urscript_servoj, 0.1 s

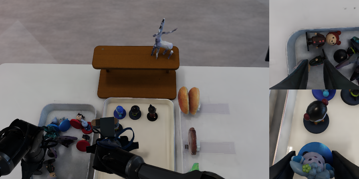R joints 63 130 -100 -31 54 72, 303 105 47, 47 5 -88, 13 -99 1, 45. L joints -10 79 -46 15 63 -104, 220 321 103, 2 23 -97, 100 -4 1, 19. Camera 5 -12 866, 52 7 -85, 6 -100 -4
servoj([1.1024, 2.2607, -1.7463, -0.5371, 0.9348, 1.2623]) # right
rq_move(139) # right
servoj([-0.1699, 1.3802, -0.7990, 0.2611, 1.0926, -1.8178]) # left
rq_move(205) # left

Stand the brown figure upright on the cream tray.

servoj([1.1091, 2.2615, -1.7407, -0.5678, 0.9191, 1.2748]) # right
rq_move(255) # right
servoj([-0.1701, 1.3854, -0.7809, 0.2682, 1.1184, -1.8264]) # left
rq_move(204) # left
